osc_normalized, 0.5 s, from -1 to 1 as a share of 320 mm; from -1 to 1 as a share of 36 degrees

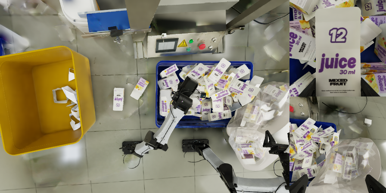R 218 -459 415, 75 -18 -64, -6 -98 20, 95. L 412 -78 185, 8 -44 -89, -99 7 -12, 67. Camera 476 221 1063, -11 -6 -99, 0 -100 6

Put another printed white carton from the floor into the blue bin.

[0.000, 0.000, 0.000, 0.000, 0.000, 0.000, -1.00, -0.002, -0.004, -0.034, 0.003, 0.029, -0.026, -0.80]
